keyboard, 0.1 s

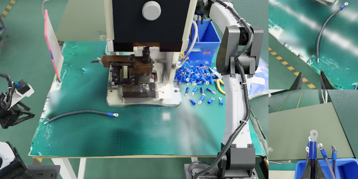R 265 492 937, -10 48 87, 98 18 2, 6. L -347 628 456, 54 72 44, 60 4 -80, 29. Camera 708, 1 74 67, 100 -2 0

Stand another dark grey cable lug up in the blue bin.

R> f3 x6 L> d1 f3 w1 k1 x1
